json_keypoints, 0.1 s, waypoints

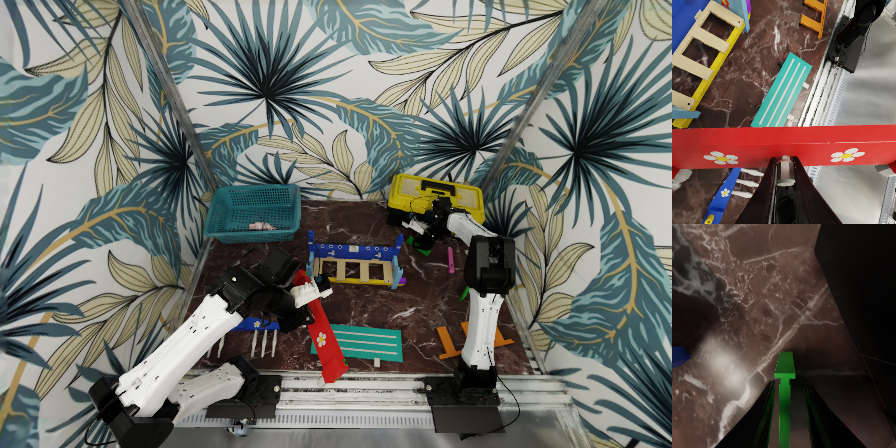R 499 -267 28, 24 29 -93, 79 -62 1, 33. L 128 122 223, 2 -53 -85, -90 -38 21, 17. Camera -114 68 893, 63 -1 -78, 0 -100 2
{"right": {"points": [470.3, -300.9, 139.3, 477.9, -250.1, 27.6, 519.9, -283.2, 28.2]}, "left": {"points": [125.5, 185.5, 324.9, 111.6, 115.4, 226.8, 144.7, 129.4, 219.0]}}

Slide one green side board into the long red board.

{"right": {"points": [470.2, -294.5, 137.8, 476.2, -243.3, 26.1, 518.2, -277.5, 25.8]}, "left": {"points": [125.0, 184.9, 324.9, 119.2, 119.0, 224.3, 137.2, 126.8, 220.1]}}
